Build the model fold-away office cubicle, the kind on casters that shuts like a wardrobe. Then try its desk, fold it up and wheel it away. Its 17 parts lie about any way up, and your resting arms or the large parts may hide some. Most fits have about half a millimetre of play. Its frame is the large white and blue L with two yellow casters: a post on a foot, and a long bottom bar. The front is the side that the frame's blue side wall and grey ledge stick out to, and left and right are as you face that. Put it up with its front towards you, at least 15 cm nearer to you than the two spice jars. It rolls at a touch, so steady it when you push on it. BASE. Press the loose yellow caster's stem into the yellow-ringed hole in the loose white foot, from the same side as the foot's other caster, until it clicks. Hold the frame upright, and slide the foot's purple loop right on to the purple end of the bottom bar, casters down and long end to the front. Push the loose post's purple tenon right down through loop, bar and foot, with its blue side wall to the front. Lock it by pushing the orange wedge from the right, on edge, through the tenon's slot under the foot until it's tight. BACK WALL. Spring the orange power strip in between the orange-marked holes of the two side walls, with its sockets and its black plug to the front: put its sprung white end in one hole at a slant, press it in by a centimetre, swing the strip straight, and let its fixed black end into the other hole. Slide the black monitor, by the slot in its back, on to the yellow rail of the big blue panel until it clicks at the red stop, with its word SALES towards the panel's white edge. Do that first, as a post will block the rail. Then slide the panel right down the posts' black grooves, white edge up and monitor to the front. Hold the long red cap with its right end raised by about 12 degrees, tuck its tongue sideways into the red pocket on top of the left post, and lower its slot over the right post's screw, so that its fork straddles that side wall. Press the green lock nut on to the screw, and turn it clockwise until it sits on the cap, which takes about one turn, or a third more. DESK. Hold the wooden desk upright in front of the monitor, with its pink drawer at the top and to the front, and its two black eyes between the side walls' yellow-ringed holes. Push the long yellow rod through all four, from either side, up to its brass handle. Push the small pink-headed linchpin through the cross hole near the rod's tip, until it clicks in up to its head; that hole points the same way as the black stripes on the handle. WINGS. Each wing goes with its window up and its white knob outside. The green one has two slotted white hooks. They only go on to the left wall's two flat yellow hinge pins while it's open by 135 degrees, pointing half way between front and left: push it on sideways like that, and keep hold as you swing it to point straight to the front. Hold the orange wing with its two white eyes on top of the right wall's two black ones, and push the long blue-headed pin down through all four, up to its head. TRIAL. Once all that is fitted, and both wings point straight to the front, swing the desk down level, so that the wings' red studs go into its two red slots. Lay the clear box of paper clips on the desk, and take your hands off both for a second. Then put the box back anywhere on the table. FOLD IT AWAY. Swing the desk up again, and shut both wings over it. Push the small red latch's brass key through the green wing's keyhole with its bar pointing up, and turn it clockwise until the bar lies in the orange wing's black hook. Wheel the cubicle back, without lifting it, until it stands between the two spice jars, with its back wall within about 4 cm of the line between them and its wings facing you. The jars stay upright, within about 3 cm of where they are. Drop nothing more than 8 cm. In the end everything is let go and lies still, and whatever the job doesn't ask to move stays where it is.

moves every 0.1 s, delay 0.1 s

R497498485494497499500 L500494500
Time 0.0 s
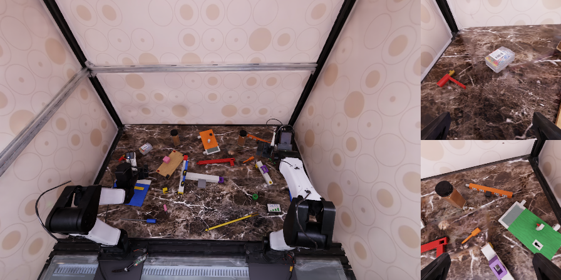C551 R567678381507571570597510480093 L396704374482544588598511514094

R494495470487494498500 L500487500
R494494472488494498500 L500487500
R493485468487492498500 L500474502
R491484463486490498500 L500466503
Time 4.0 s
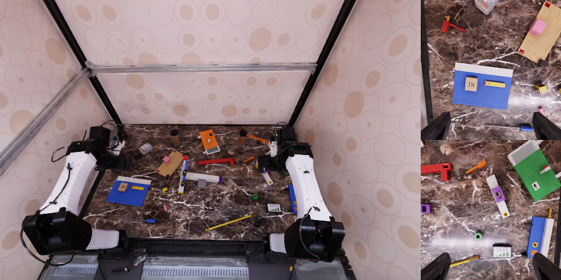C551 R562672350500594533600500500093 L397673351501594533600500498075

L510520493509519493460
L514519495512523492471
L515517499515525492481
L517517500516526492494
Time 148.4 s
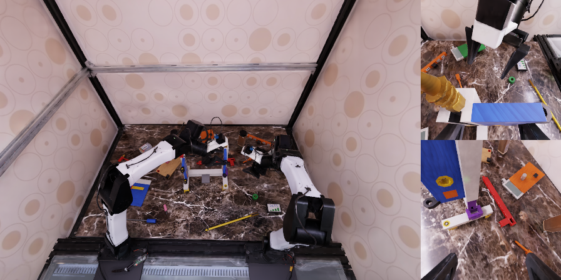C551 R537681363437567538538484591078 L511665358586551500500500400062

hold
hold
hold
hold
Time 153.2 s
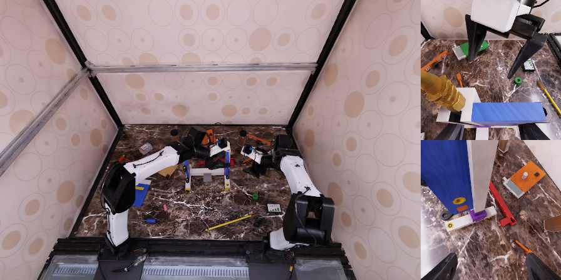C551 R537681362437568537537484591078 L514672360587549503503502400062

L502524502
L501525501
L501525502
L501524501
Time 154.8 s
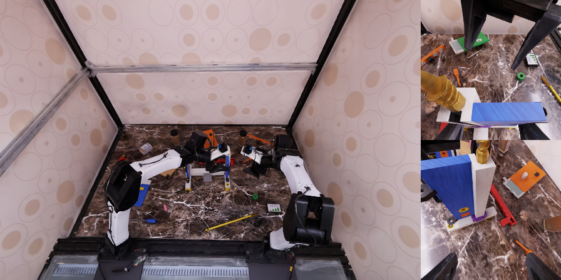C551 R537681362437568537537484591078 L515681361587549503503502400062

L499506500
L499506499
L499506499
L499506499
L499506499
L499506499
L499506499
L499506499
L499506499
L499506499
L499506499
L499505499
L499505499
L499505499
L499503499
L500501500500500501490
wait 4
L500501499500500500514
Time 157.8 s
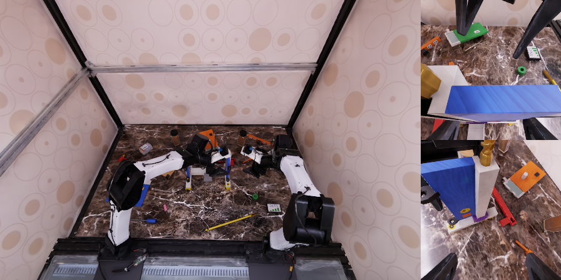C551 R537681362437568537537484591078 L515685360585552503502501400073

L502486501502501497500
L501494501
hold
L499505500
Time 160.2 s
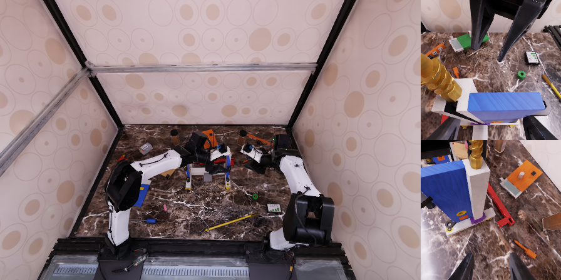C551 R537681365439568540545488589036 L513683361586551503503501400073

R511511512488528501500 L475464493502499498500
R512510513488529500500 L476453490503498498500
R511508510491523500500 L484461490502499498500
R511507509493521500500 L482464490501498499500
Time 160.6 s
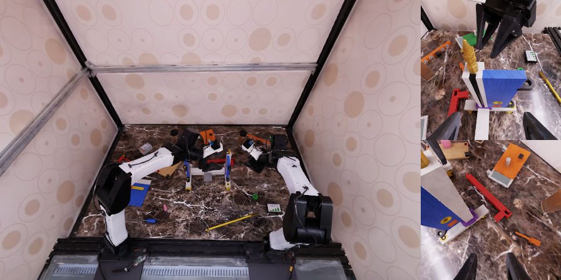C551 R538684368447572545564499577032 L505672360587549507506503400073

R511507509493520499500 L479468492500496501500
R510508509493520499500 L474463492499495501500
R508507507495516499500 L479467493500496500500
R509507508495516499500 L474469492501494500500
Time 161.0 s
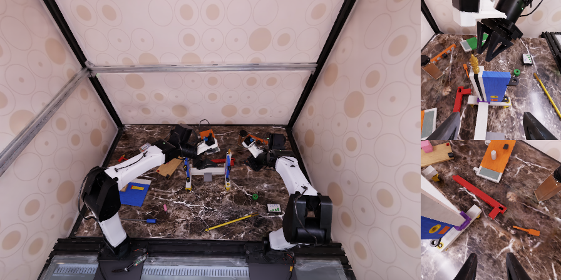C551 R539685370454575548575504566032 L499664359586550509509502400073

R510508509494517499500 L470472491501492500500
R510509510493518499500 L462473489500490501500
R509507509495515499500 L468478491500492501500
R510504511496516499500 L467486492500491501500
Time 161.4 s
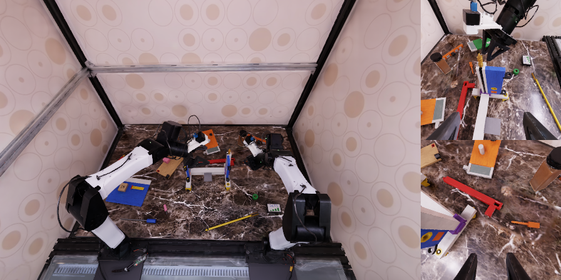C551 R540688371459578547583509556032 L489656356586549516517503401073

R510501513496517499500 L463498491499490501500
R510501515496519499500 L456504489498488502500
R509499513497516499500 L466498492500490501500
R510500513497517499500 L468496492502490500500
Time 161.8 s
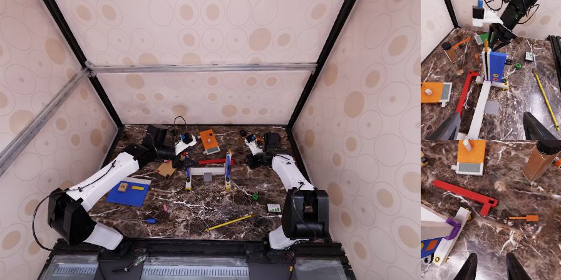C551 R541689372465581548589513544032 L477657353583550524527501404073

R511500514496519499500 L466501491501490500500
R511501514496520498500 L461506492500489500500
R511501514495520498500 L459504493502488500500
R512502513494521499500 L460504492502489500500
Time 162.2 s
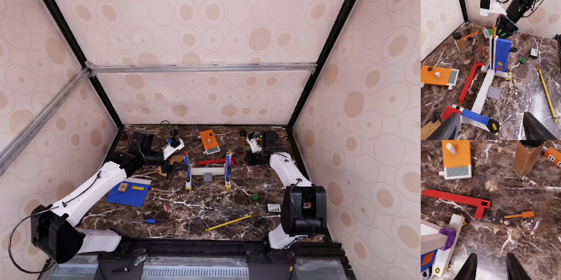C551 R542690375471583548594516529032 L465659350580550532537500407073

R513502513494521499500 L459507491502489500500
R513503511493521499500 L459507491502489500500
R512504509493521499500 L459509489501489500500
R511503509493520498500 L460509487501491500500
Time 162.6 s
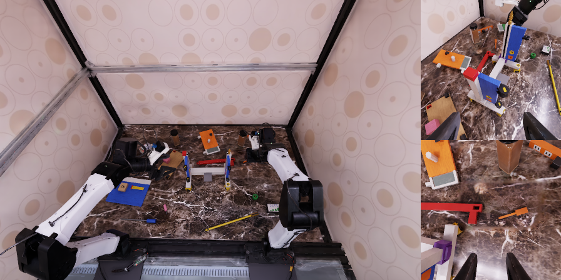C551 R544691379478586546598519512032 L451662348575550544550501414073

R511503506495517498500 L472506489501495500500
R511502506495517498500 L473507488501495500500
R511503507495517498500 L471509487501495500500
R511503509494519498500 L463512485500493500500
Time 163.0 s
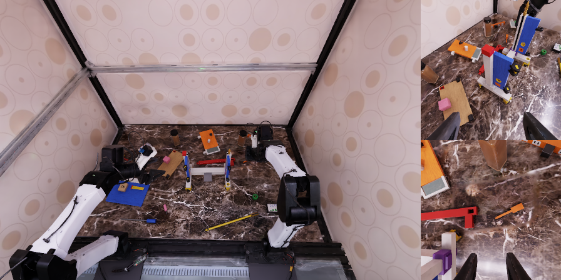C551 R545692380483588544598520497032 L439665346569550552560501420073

R510502507495516498500 L473508486501496500500
R511503506495516498500 L475508485501497500500
R512503506494517497500 L474510483500496500500
R512503508494518497500 L466512482500493500500
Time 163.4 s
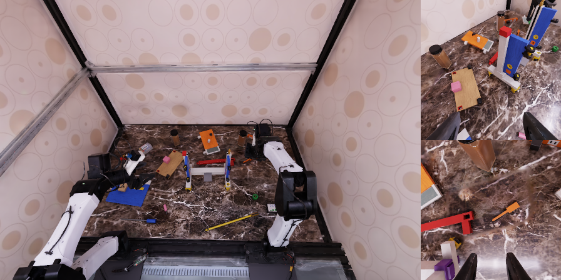C551 R546693383488591540596521483032 L427668343563550559568501427073

R510503506495515497500 L476509484500496500500
R510503504495516497500 L477509483501497499500
R511503504494517497500 L475509483501497499500
R512503507493518497500 L468510482501494498500
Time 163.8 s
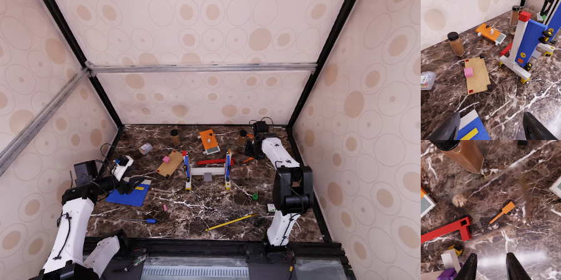C551 R546694385492593536593520469032 L415671340555550566576501436073

R511504505494515497500 L479507485
R512506505493519497500 L495505489501503498500
R513507505491523497500 L507502492501506498500
R514507509490526497500 L509499494501505499500
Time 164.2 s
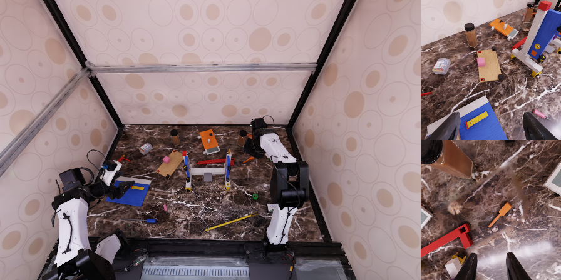C551 R547696388496595531587519454032 L408673338552550569580501440073

R515508508488528498500 L508498495501504499500
R516509504487529498500 L507498496500503499500
R516509502486529497500 L507498496500503498500
R518510500486530497500 L506498497
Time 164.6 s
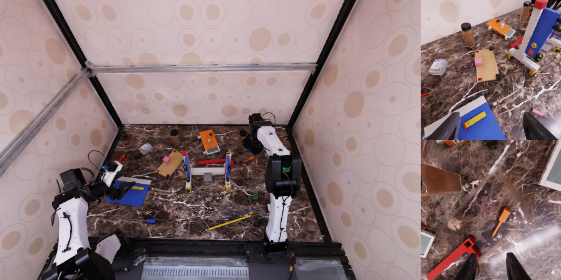C551 R548698393499597522573516433032 L408673337553550568579501438073

R519511499485530496500 L504498498
R518512495487525496500 L502499499
R517512492489519495500
R518512490491514495500
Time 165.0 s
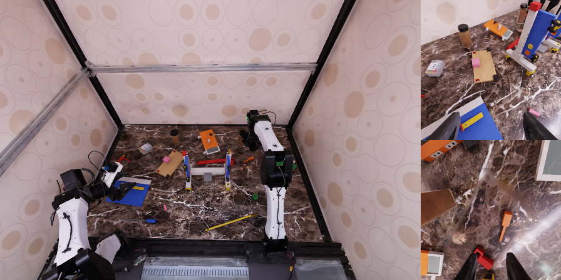C551 R548701396501599513556510418032 L409673336555549568578500437073

R518510493493512495500
R519510496494511495500
R518511497494510495500
R517509497495508495500
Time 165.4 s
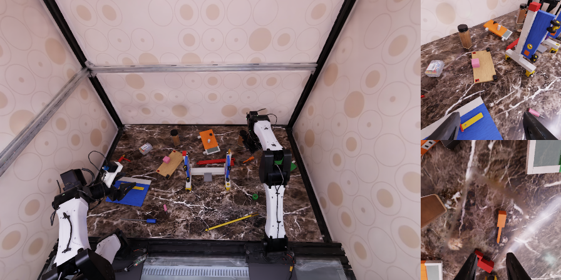C551 R549703396502600508549506413032 L409673336555549568578500437073

R515506495496506495500
R515503495496505495500
R514502495497504495500
R514502496497503495500
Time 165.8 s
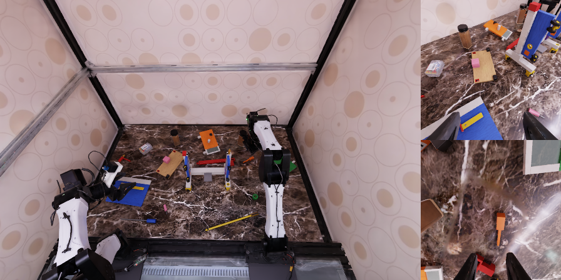C551 R550704396502600507547505412032 L409673336555549568578500437073

R514504495497503494500
R513503496497503495500
R510502497498502496500
R506501498
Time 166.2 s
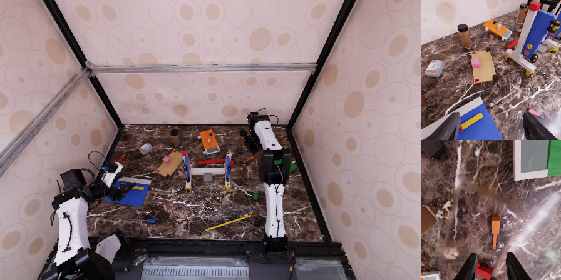C551 R553705395506600504545501411032 L409673336555549568578500437073

R502500499
hold
hold
hold
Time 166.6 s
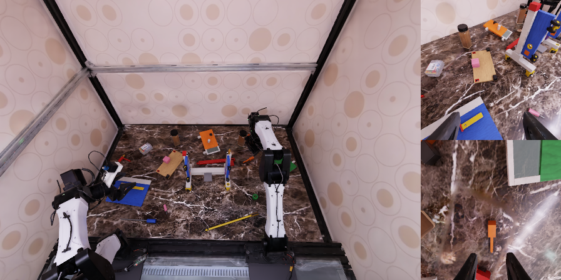C551 R554705395507600504544500410032 L409673336555549568578500437073

hold
R500511500
R501521500
R502526501
R502522504
R502517508504499500500
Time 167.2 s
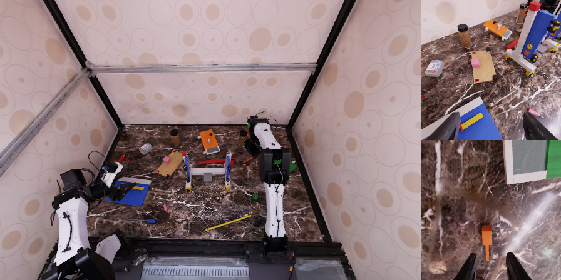C551 R554712394507600501544498410032 L409673336555549568578500437073

R503515507504499500500
R503513506503499500500
R503509505
R502508505
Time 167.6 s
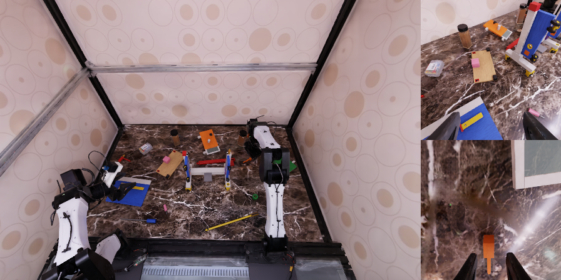C551 R554716395507600503544500410032 L409673336555549568578500437073

R502510503
R502512502
R503513501
R503511501
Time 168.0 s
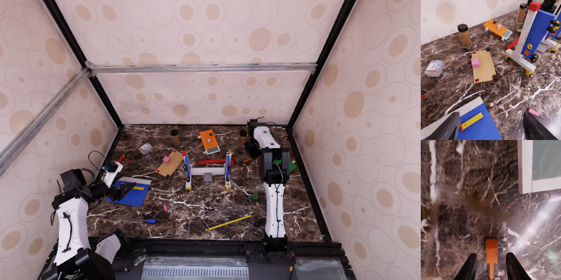C551 R554717395507600505544501410032 L409673336555549568578500437073

R502509501
R502508500
R502507500
R502507499
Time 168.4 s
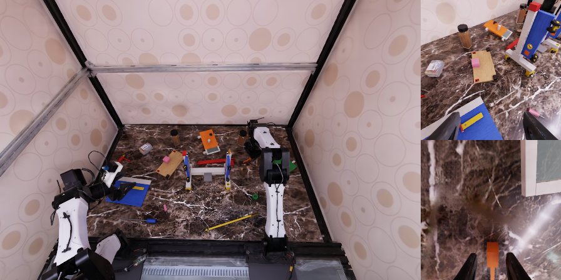C551 R554718396507600505544501410032 L409673336555549568578500437073

R502507499
R502506499
R501504500
hold
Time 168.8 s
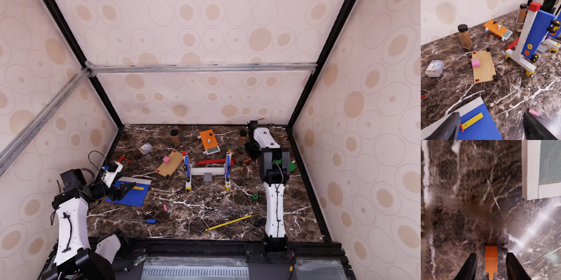C551 R555719395507600504544501410032 L409673336555549568578500437073

hold
R500500500500500500468
R500500500500500500468
R500500500500500500488
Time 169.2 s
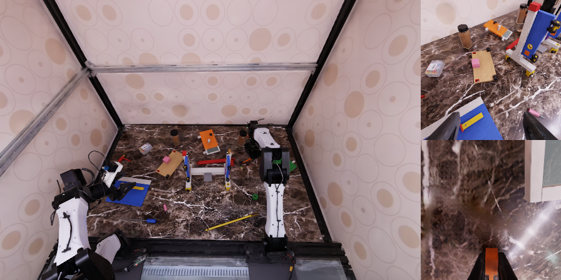C551 R555720395507600505545501411012 L409673336555549568578500437073

R500500500500500500489
R500500500500500500489
R500500500500500500489
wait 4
R500492500
R500485499
R500478499
R500470501
R500473503
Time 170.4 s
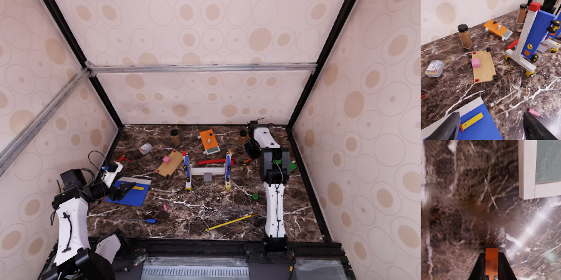C551 R555717395507600503545500411012 L409673336555549568578500437073

R500479501
R500486499
R500487500
R500487501
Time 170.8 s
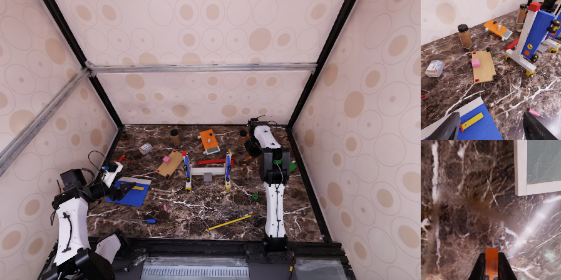C551 R555715395507600503545499411012 L409673336555549568578500437073

R500487502
R500488503
R500490503
R500492502
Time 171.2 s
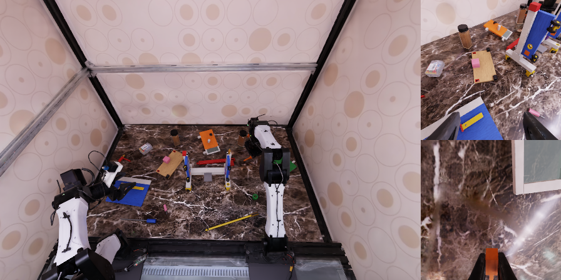C551 R555714395507600503545500411012 L409673336555549568578500437073

R500494501
R500495500
R500495501
R500495501
R500497501
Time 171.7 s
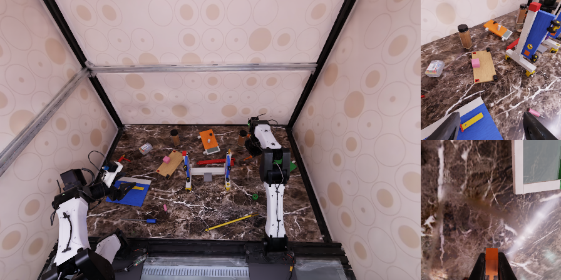C551 R555713395507600504545500411012 L409673336555549568578500437073

hold
hold
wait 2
R493503488500506502490 L510508507501506499500
R486505476499511504490 L520517515501511498500
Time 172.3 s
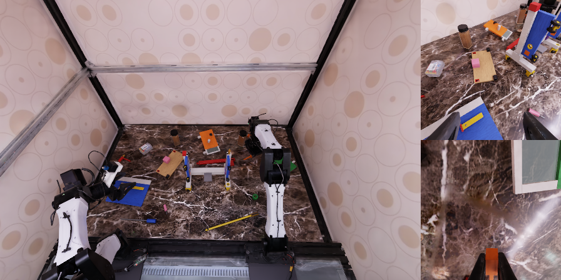C551 R555712395507600504545501411012 L410673337555549567577501436073

R482506471499513505490 L524522517501513498500
R477505473500516507490 L524527519501514496500
R470508474501517508490 L523527522502514496500
R470510475500516508490 L522521520504513497500
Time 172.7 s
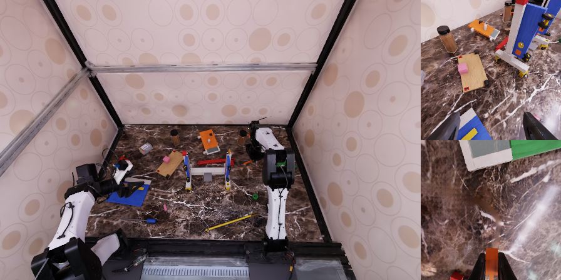C551 R552712384505600501532500405012 L418681343567549556565498424073

R470511473500517508490 L525520520505515496500
R471511472500518509490 L527519519505516496500
R474510473500516508490 L526519517504515495500
R475509477500515507490 L527518516505516495500
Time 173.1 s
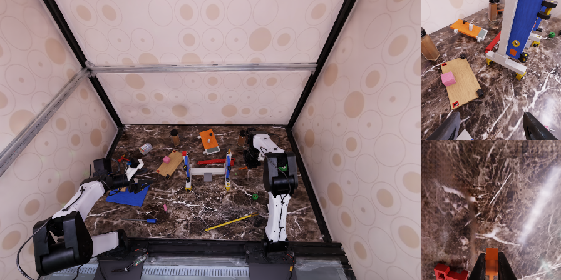C551 R546714374499600500518500402012 L427689349577547544552495415073

R476509481500514507490 L528516518507517495500
R479510483499512506490 L527513518508516496500
R479509487499509505490 L528514518508516496500
R479507492499506504490 L528515517508517495500
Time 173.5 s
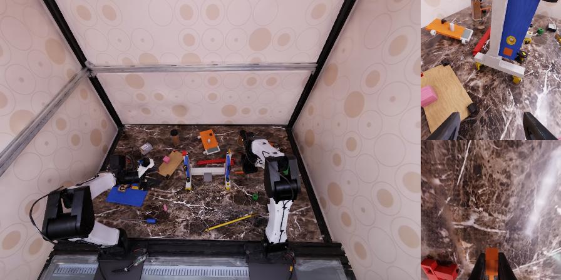C551 R542715369496600501507501400012 L435696354584544532538495407073

R479506494499504504490 L528517516507517495500
R484506494498503503490 L528519514506517494500
R489507494498502503490 L526518511505516494500
R492507494498502502490 L524516510504515494500
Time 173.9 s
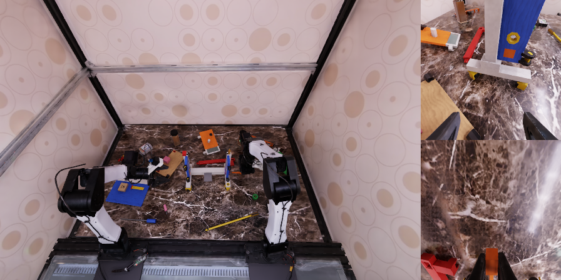C551 R538715369495600502505502400012 L444704360590540519521498402073

R492507494498501502490 L519512506503512495500
R492506493498501502490 L516509501502509495500
R492506493497501502490 L514506498501508496500
R493505494498500502490 L513507497499507496500
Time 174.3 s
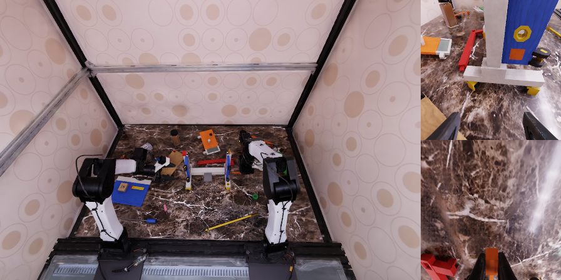C551 R538716368494600502504502400012 L449707364592538511511502401073

R496503497 L512506497499506496500
R498503498 L510506496498505496500
L509506495497504496500
L509505496497504497500
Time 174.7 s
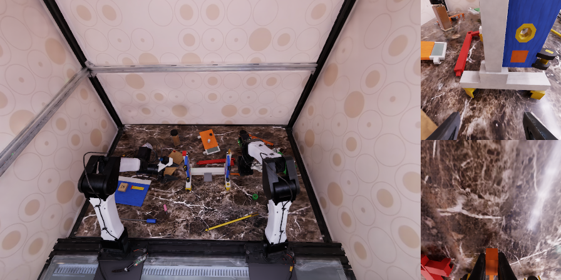C551 R537716367492600501504501400012 L452709365593537508507503400073

L509505496497504497500
L507504496498503497500
L504504495497503497500
L502503494497502497500
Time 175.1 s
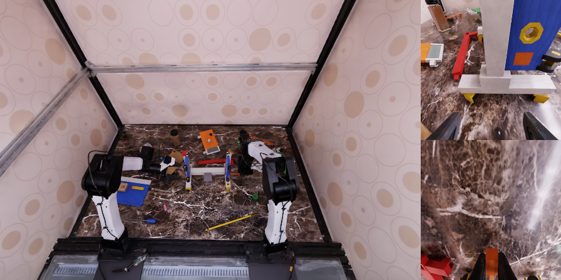C551 R536716367492600501504501400012 L454710366593537506505503400073

L501503494497502497500
L501503493497501497500
L501503493497501497500
L501503493497501498500
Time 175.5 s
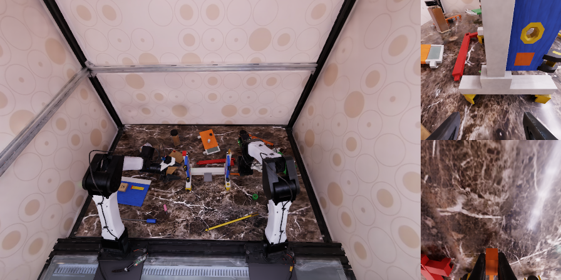C551 R536716367492600501504501400012 L455709366593536505504503400073

L500503493497501498500
L500503494
L500503495
L499502497
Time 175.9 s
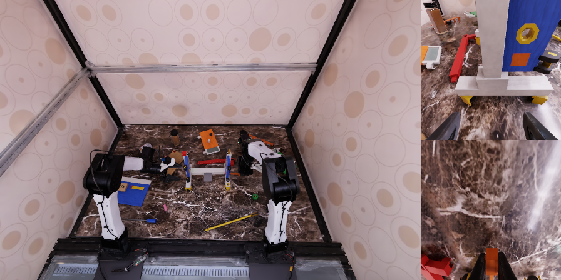C551 R536716367492600501504501400012 L455710364594534504503502400073

hold
hold
hold
L499500501499499501460
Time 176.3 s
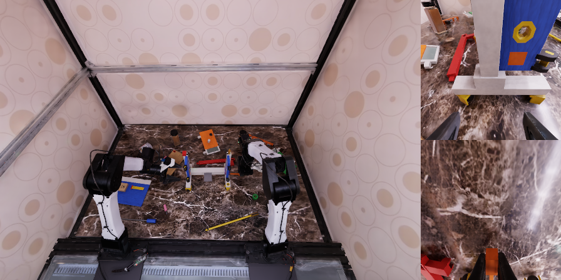C551 R536716367492600501504501400012 L455710364594534503503501400073

L500500500500500501460
L500500501500500501460
L499500501500499501475
L500500502500499501485
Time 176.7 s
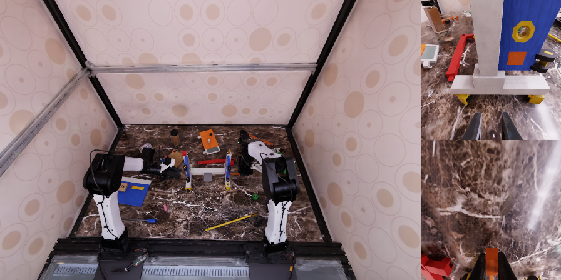C551 R536716367492600501504501400012 L455710364594534503503501400012

hold
hold
hold
hold
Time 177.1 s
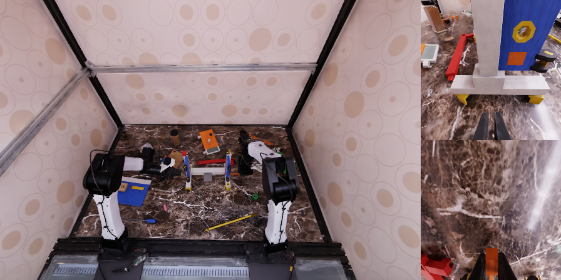C551 R536716367492600501504501400012 L455710364594534503503500400009

hold
hold
L505500501
L510500501
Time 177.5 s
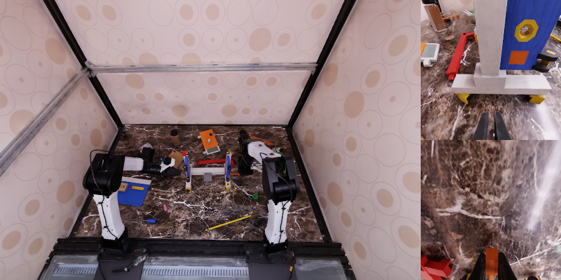C551 R536716367492600501504501400012 L455711364594535504504500400009

L511499501
L511498502
L510497504
L510497504
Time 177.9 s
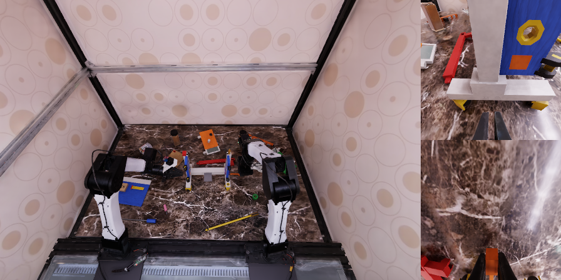C551 R536716367492600501504501400012 L458711364594535503504499400009

L510497503
L508498503
L506498502
L505498502
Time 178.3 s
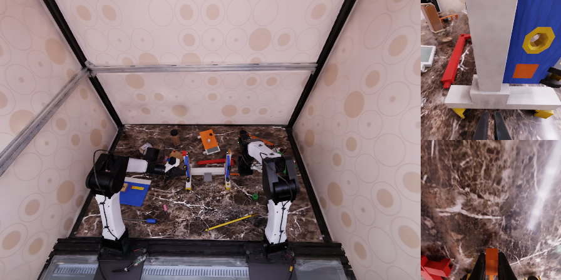C551 R536716367492600501504501400012 L461711365594535503504499400009

L505498501
L505498501
L503498501
L502498502
